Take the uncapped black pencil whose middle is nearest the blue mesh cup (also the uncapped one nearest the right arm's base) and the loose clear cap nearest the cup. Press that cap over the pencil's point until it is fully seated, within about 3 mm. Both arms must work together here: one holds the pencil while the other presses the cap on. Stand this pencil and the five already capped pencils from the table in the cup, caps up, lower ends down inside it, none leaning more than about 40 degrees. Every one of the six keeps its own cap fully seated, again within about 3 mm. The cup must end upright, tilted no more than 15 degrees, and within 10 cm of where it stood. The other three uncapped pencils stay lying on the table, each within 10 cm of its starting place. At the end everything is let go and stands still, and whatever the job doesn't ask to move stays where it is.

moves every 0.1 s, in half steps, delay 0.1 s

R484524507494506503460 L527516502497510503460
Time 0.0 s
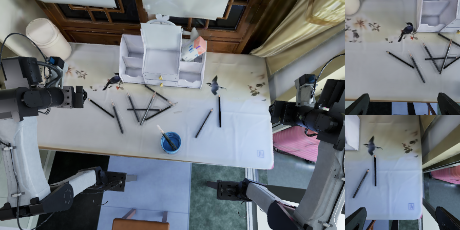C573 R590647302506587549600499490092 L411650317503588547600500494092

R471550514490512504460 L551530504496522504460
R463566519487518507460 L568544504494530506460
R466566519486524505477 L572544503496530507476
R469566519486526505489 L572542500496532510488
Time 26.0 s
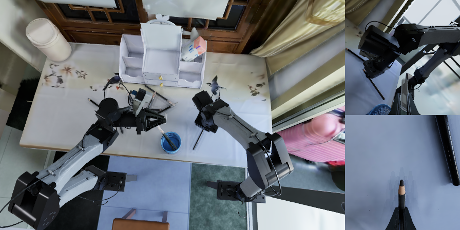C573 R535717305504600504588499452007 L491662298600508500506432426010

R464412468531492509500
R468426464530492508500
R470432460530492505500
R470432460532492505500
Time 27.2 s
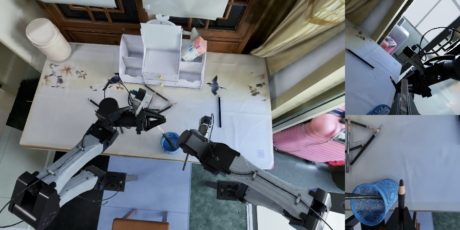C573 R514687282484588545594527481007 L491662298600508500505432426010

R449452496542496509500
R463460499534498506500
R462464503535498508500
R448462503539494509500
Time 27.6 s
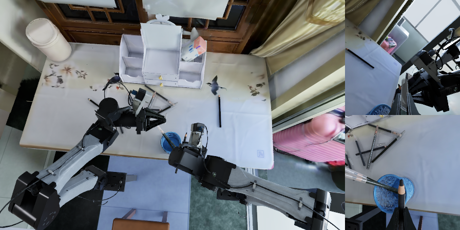C573 R507683280477579557594534490007 L491662298600508500505432426010

R460470502532494505500
R460474502534494501500
R453470503538492502500
R459474501533492499500
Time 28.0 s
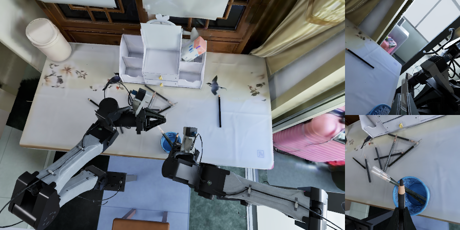C573 R497679279468568567591542501007 L491662298600508500505432426010

R471480514530494496500
R474480525527496496500
R473484526526496495500
R478488524521496493500
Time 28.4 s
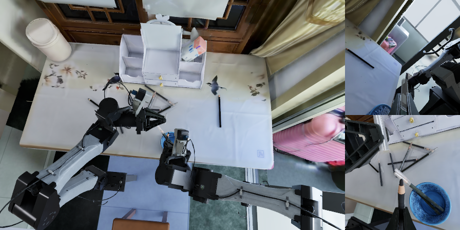C573 R489676280463557573589544510007 L491662298600508500505432426010

R484488521519496493500
R491488517516498493500
R494492517513498493500
R498494521510500496500
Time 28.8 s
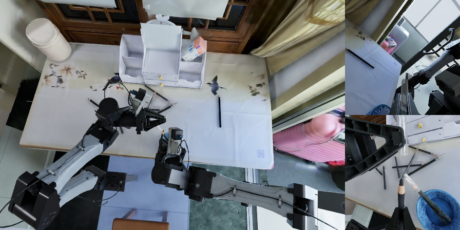C573 R485675282461553575589543516007 L491662298600508500505432426010

R501496524507502496500
R502498526507502496500
R500496523506502497500
R501496516
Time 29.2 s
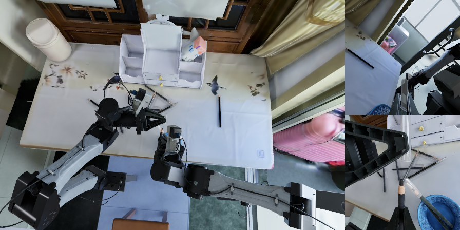C573 R484675284462551577589542516007 L491662298600508500505432426010

R503496511
R500494508
R501494507
R501494507
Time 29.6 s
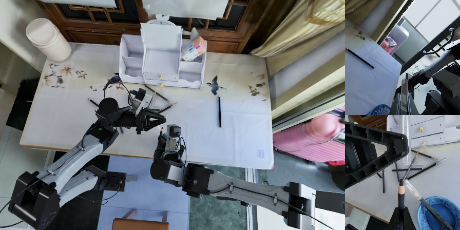C573 R484676285462551577589542517007 L491662298600508500505432426010

R501494507
R503494506
R501496504
R500496503
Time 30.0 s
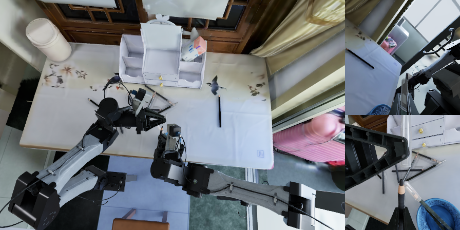C573 R485675286462551577590541517007 L491662298600508500505433426010

R500496503
R500496503
R501496501
hold
R501496501
R501496501
R501496501
R501496501
R501496501 L494504497
L490506496
L489506494
L492508491
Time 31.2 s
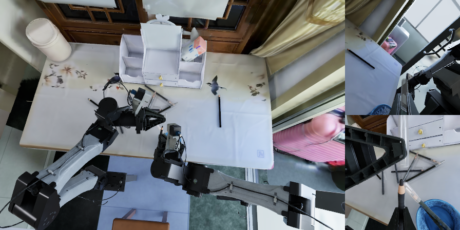C573 R485675286463550578590540517007 L490662298600508501506433426010

R497498497 L495508489
R497498497 L495508489
R497498497 L495508489
R497498497 L495508489
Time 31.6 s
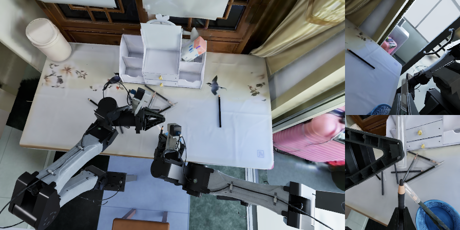C573 R485675286463550578590540517007 L490662298600508501506433426010

R497498497 L495506491
L497502494
hold
hold
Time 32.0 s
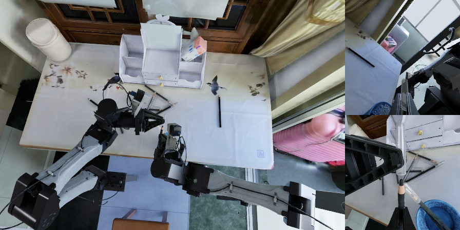C573 R485675286463550578590541517007 L490663297600508500506432427010

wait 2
L499502496
L497508491
L497514486
L498518483
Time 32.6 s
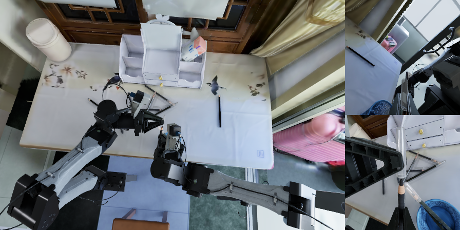C573 R485675286462551578590541517007 L489664296600508500506432427010

L498518483
R503498503 L497516486
R503496503 L499514487
R503496503 L500510492
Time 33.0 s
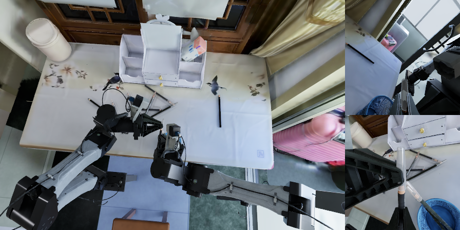C573 R484675286461551577590541518007 L488667293600508500505433426010

R503498503 L500508492
R503498503 L500510492
R503498503 L500512492
R503498503 L501510496
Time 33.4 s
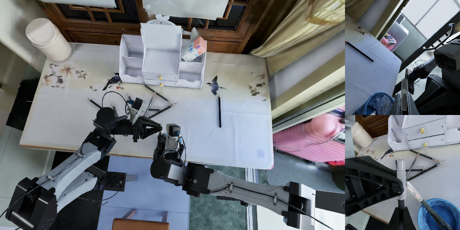C573 R484675285461551577589541518007 L487668292600508500505433426010

R504498504 L501508499
R504498504 L501506501
R504498504 L501506501
R504498504 L503506500
R504498504 L503506500
R504498504 L501506501
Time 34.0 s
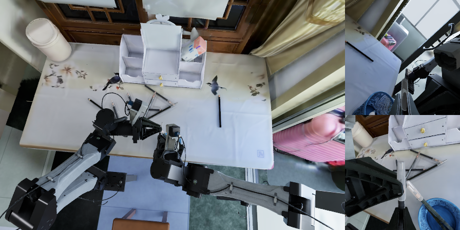C573 R484675285461551577589541518007 L487668291600507500505433426010

R504498504 L501506501
R503498506 L501506501
R503498506 L501506501
R501498504 L501504501
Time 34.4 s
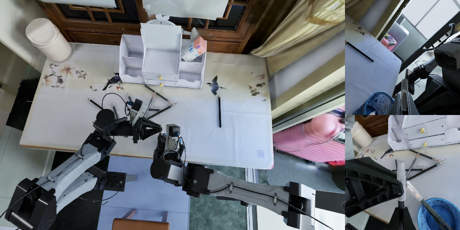C573 R484675285461551577590540518007 L487669291600507501505433426010

R501498504 L501504501
R501498504 L500504500
R501498504 L500504500
R501498504 L500504500
L500504500
L500504500
hold
L500502503499500501525
L501500504499500501525
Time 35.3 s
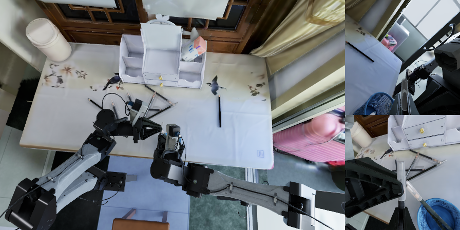C573 R485675287464550579590541516007 L487669291600508501506433426020

R494500494 L497494506500500500514
R481506480496486499500 L494486506
R479506478494484497500 L467486512501500504500
R481506480494486497500 L442484520501500507500
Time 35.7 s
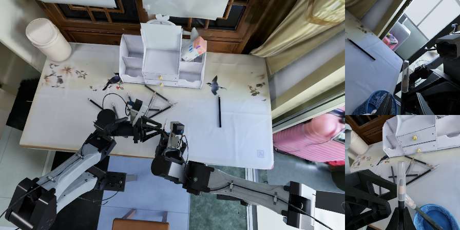C573 R487674289467549581590541512007 L486672292599511502509430429033

R483506483496486499500 L432464524513502504500
R494480500506482494500 L457456527521504507500
R507456521517480489500 L480462534525506515500
R516446529520482486500 L494468537528504515500
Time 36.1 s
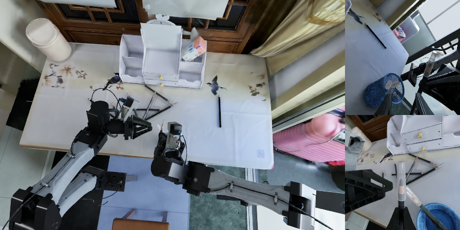C573 R485671288460547579589541520007 L476676295597524504521423440033

R526448536529482481500 L496484554526500522500
R522454534533478477500 L493500565519494531500
R525468529537474472500 L491510575518490539500
R526490522537474464500 L490514582518488541500
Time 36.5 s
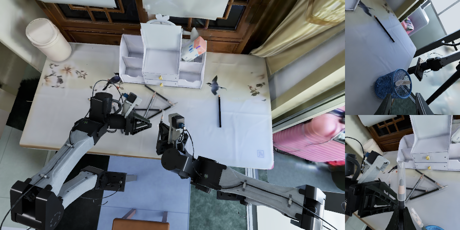C573 R487657295454532583587535534007 L475680300592540503534426442033

R522506517538474461500 L490516582515486544500
R517508517538472461500 L490520582512486544500
R520524512538472461500 L491522580509486547500
R520540506539472463500 L493524579506488547500
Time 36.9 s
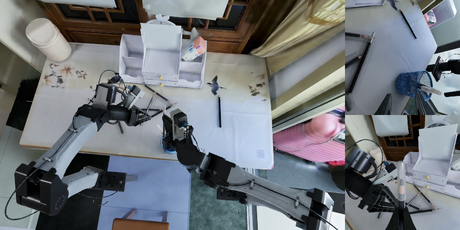C573 R490651299448518584585517549007 L472687310579561507555436446033

R514562497526478467500 L493524579505486545500
R510578490512486472500 L491522580505486545500
R506564492503490480500 L490524579503484547500
R506548494499494487500 L491522580503484547500
